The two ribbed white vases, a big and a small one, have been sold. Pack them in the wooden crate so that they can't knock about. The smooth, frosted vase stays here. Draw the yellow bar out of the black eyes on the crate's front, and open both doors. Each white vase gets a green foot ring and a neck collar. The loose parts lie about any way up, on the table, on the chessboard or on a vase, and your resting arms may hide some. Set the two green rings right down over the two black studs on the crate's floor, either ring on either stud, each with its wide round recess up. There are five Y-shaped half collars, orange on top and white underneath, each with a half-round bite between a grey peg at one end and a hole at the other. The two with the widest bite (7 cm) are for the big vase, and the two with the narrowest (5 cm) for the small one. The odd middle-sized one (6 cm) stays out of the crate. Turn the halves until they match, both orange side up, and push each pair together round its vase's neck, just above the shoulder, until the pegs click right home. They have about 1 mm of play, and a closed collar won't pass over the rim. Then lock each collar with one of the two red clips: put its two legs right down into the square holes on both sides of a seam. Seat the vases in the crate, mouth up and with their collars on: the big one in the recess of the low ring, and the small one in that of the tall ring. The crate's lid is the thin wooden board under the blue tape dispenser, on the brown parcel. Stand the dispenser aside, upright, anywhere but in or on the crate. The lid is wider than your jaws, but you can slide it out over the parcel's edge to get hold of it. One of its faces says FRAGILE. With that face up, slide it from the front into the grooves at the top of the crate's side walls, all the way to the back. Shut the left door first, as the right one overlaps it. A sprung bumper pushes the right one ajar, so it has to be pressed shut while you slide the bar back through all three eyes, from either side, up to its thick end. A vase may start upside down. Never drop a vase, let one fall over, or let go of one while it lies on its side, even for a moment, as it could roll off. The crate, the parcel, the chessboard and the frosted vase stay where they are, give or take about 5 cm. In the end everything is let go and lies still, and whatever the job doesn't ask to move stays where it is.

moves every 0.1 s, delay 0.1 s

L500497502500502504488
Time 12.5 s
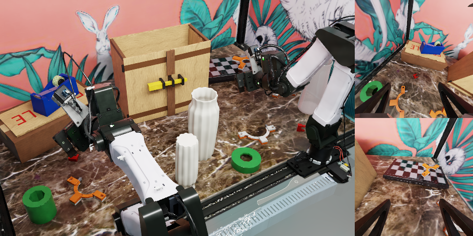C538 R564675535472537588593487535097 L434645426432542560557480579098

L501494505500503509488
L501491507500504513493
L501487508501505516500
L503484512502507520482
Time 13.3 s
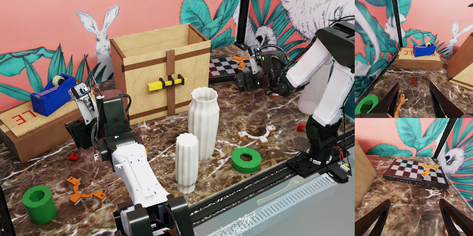C538 R564675535472537588593487535097 L437645433434528569572497570057

L509486520502510521486
L509485517503509518492
L510484517504510516500
L513486521503512519500
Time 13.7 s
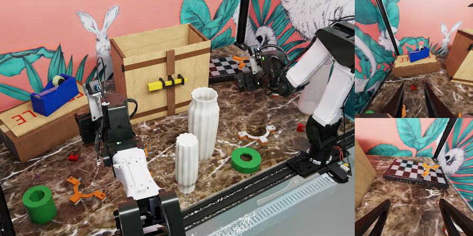C538 R564675535472537588593487535097 L440644439437517576578513561039

L517489524502514522500
L521490528502515525500
L522488528503516527500
L522484528505516528500
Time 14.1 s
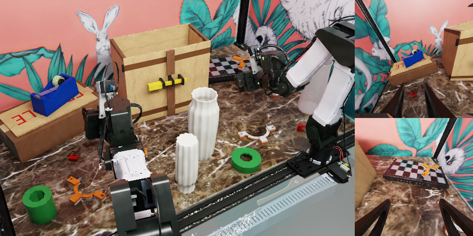C538 R564675535472537588593487535097 L444646445445511583582527551039

L523481527507516528500
L526479527508516528500
L528479526509517529500
R495498491500496501494 L528475527510516529500
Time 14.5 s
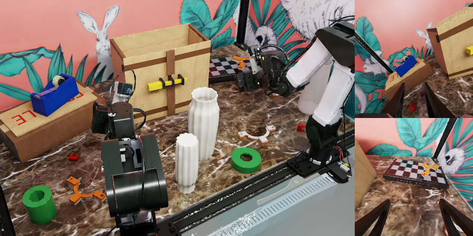C538 R564675535472537588593487535097 L450650455457504590580547536039

R490497482500493501494 L527470528512516529500
R483489473502489502485 L529475528511517529500
R476482468503487504488 L529478528510517529500
R472477468505487505477 L529481525509516527500
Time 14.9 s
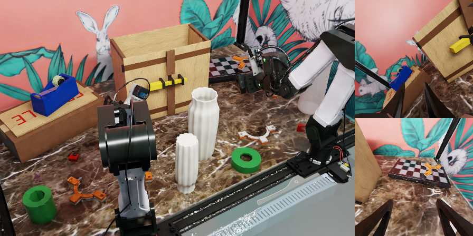C538 R561673530466536587591488540083 L456652464472497596572566523039

R472477469505488505483 L528484522508515525500
R476482473504490503491 L525485517508513521500
R477481478504491503483 L521488514507511518500
R477479482504493504483 L520492512505510516500
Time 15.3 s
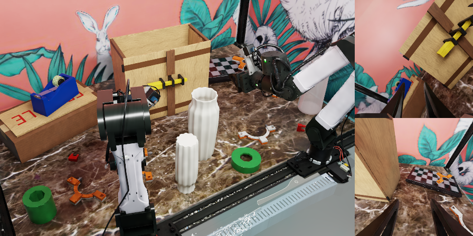C538 R551665521452528583585490552060 L462653471487491599560579515039

R475477483504493504491 L519494512504510515500
R473471485505492506500 L518496513504510515500
R471469486506491506483 L517499512503510514500
R469470485506490506483 L517501512502510514500
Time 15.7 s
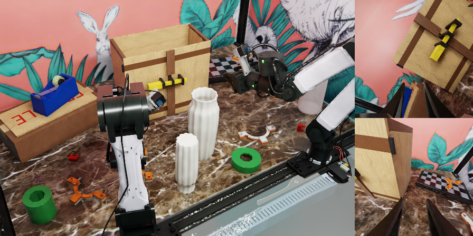C538 R544660515443524578579491560043 L467654474497490599550586510039

R467473482505489505491 L517501510502510514500
R465474482505488505500 L517501511502509514500
R462473481505486505483 L516505511501510514500
R460473480504485505483 L515508511500510515500
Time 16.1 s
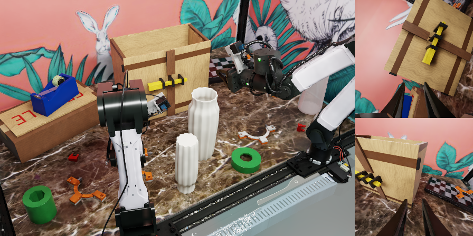C538 R533654509433519571571491570022 L471657478507492599539592505039

R459471478504483505491 L515511510499511515500
R468475483503487505500 L512510508499508512500
R467476484501487505486 L512511507498509513500
R467478484500487504486 L510511506498509514500
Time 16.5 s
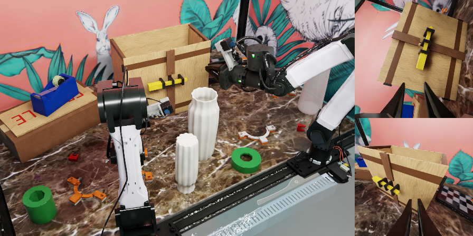C538 R524649504424516563562492578008 L474659480516494599529596501039

R465477484500486504500 L509510506498510514500
R472481487499488504500 L506510505498508511500
R476486489498490503500 L506510504498507510500
R479489490497492503500 L506509503499507510500
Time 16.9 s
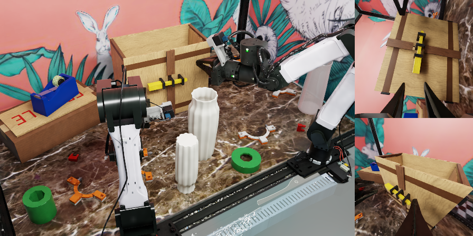C538 R515644501417513554553494584000 L476660481524497597517598499039

R479489491497492504500 L505507502499507509500
R482489492497493504500 L503506502499506508500
R484490493497494504500 L503506502499505507500
R485489494498495504500 L503505502499505506500
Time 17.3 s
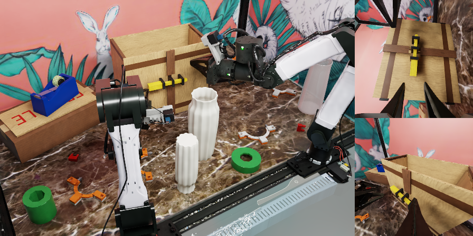C538 R511643499413513548548497587000 L478662482530499596509600498039

R488489494498496504500 L502503502500504505500
R488492495499496503500 L500500501500503505500
R488493495499497503500 L500498501501503506500
R487494496499497503500 L499497501501503506500
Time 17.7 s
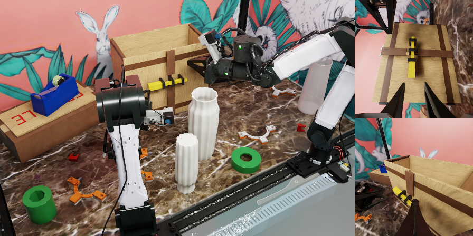C538 R509643498412513546546499589000 L479663482533501594505600497039

R490492496500498503500 L499494501502502504500
R492489497500498504500 L499493501502502503500
R494487497501498504500 L500492501502501502500
R494487497501498504500 L499492501
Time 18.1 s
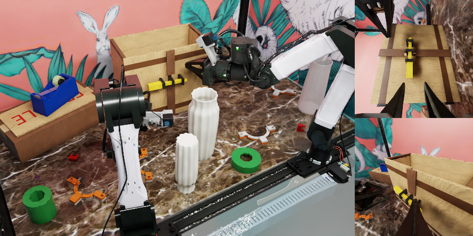C538 R507644498412515545545499589000 L479664482534503594501600496039

R494487498501499504500 L499491501
R494487498501499504500 L499491501
R494487498501499504500 L499491501
R494487498501499504500 L499491501
R494487498501499504500 L499491501
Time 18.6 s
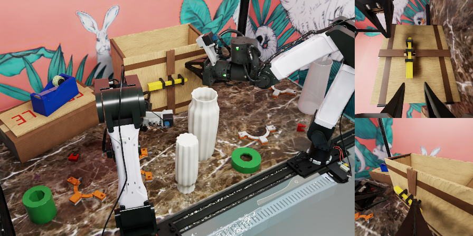C538 R507644498412515545545499589000 L479664482534503594501600496039

R494487498501499504500 L499493501
R495489499501499504500 L499496501
R497494500
hold
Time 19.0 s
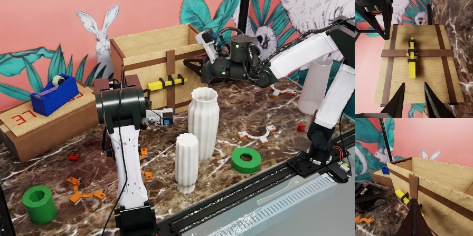C538 R506641497411511544544499590000 L479662482534502594500600498039

hold
hold
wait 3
R494499501 L505505508499501499500
R488497503499499501500 L509510516497503498500
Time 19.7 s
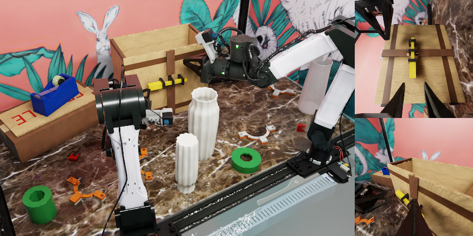C538 R506641497411510544544500590000 L478661482535502594500600498039

R482497504 L509510522497501498500
R480498504499498501500 L509514522496500498500
R483499504 L509513519496499498500
R486499504 L508512518496498498500
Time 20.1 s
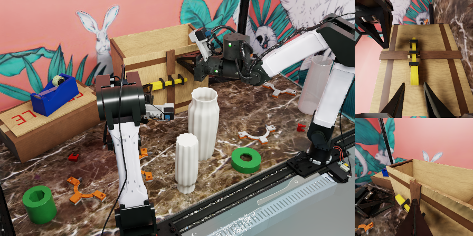C538 R500640499410510543543501590000 L480661488537500593500600500039

R490499503 L506512515496498498500
R493500502 L506513513496498498500
R495501502 L504514510495498498500
R495501501 L504514509495498498500
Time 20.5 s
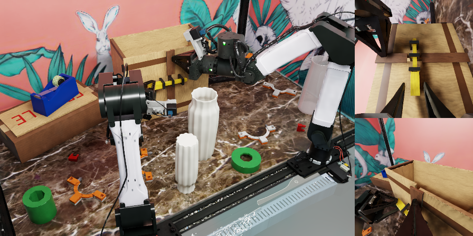C538 R497640500410510542543501590000 L482661493537500593500600500039

R495500501 L504513508496498498500
R495500502 L505513508496499498500
R496500501 L504510505497499498500
R496501501 L503506503498500499500
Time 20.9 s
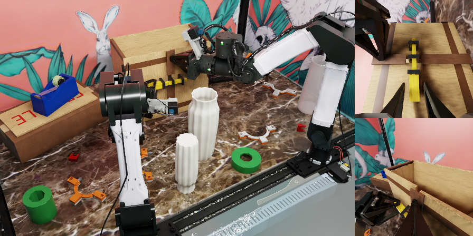C538 R495640501410510542542501591000 L483661495536501593500600499039

R497501502 L502503501
R498501502 L502500500499500499500
R498501503 L502497500500501500500
R499501503 L501496500
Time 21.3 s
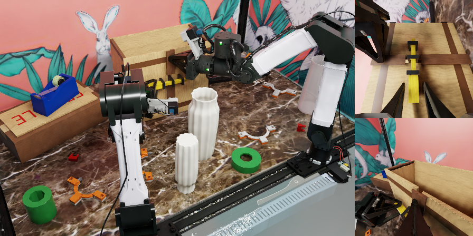C538 R494640501409510541542501591000 L483661495536501593500600499039

R499500503 L502496500
R500500502500501501500 L503496499
R500500502 L503496499
R500500503 L503496499
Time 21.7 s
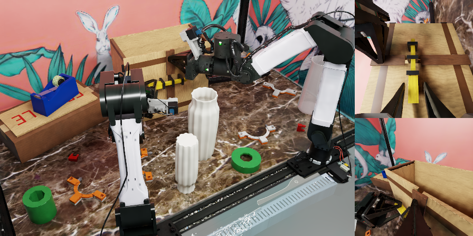C538 R494640501409510541541502591000 L483661495537502593500600498039

R501500502 L503496499
R501500502 L502496499
R501500502 L503496500
R501500502 L502497500
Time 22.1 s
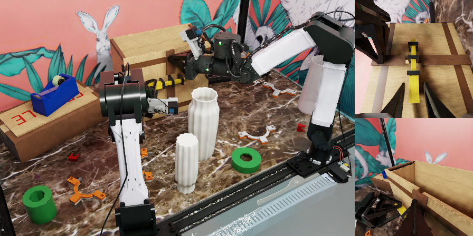C538 R494640501409509541541502591000 L483661495537501593500600499039

R501500502 L502498500
R501500502 L502498500
R501500502 L502498500
R501501502 L502498500
L502498500
L502498500
L501498500
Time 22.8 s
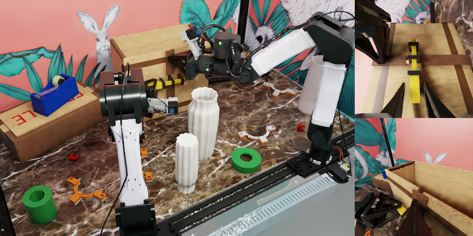C538 R494640501409509541541502591000 L483661495537501593500600499039

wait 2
L502498500
L502498500501500500470
L501498500501499500470
L499501498500498499484
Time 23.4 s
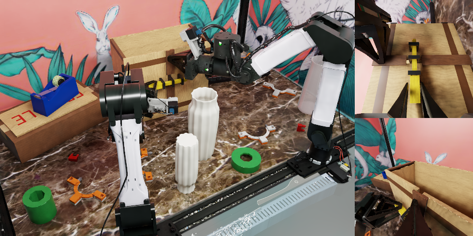C538 R494640501409509541541502591000 L483660495537501593500600499021

L498505496499498499491
L496503493500498499491
L495502490500499499491
L494500489
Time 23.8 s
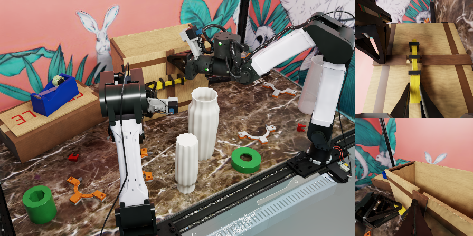C538 R494640501409509541541502591000 L483660495536501593500600499018

L493500488501501499490
L493500489
L494500490
L495500491501501499490
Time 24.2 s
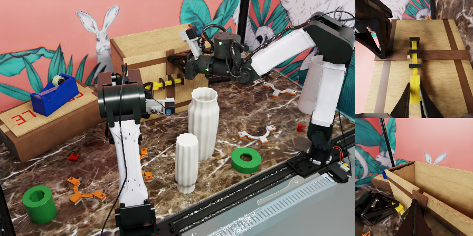C538 R494640501409509541541502591000 L479660493535501594500600500017

L498500495
L500500499
hold
hold
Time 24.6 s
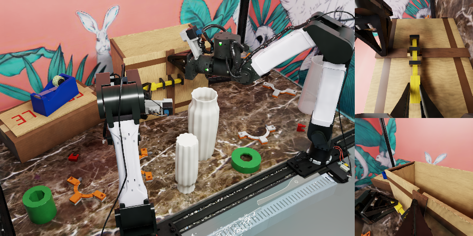C538 R494640501409508541541502591000 L478660492535500594500600500017

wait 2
L497502495498498499490
L493505491496495499490
L489504487497497499490
L486503484498500499490
L482502484
L482500484500502500490
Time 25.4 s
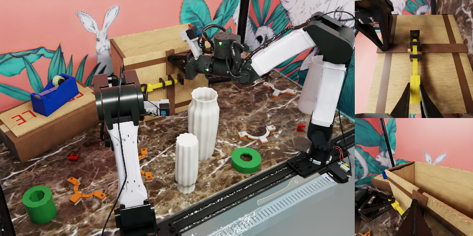C538 R494640501409508541541502591000 L474660490532501595500600499017

R508501496 L483498485
R515501493 L483498485
R521500490500500498500 L482499486
R521491488 L482499486
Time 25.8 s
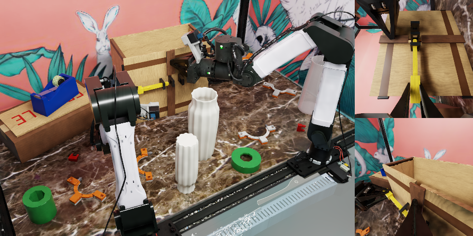C538 R497645500410513543543502590000 L467660486534501594500600499017

R515485490 L487499489
R511489491 L490500491
R508494493500498500500 L491501493500499500490
R508495493 L490502494
